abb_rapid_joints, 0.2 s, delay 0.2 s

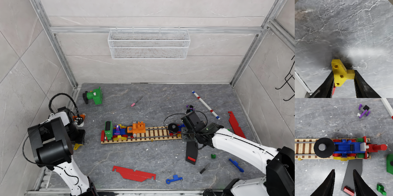R joints 36 81 49 -31 16 28, 291 -150 109, 51 4 -86, 7 -100 0, 39. L joints 25 105 62 -49 1 25, 278 434 21, -2 -3 -100, -1 -100 3, 41. Camera -120 65 888, 64 -1 -77, 0 -100 1
T_ROB_R: MoveAbsJ [36.2,80.5,48.7,-31.1,15.6,27.7], vmax, fine, tool0;
T_ROB_R: g_MoveTo 39.0;
T_ROB_L: MoveAbsJ [25.4,105.2,62.1,-48.6,0.5,25.5], vmax, fine, tool0;
T_ROB_L: g_MoveTo 41.5;

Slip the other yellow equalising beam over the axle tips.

T_ROB_R: g_MoveTo 39.9;
T_ROB_L: MoveAbsJ [21.6,99.5,56.8,-46.9,-0.1,11.8], vmax, fine, tool0;
T_ROB_L: g_MoveTo 30.5;
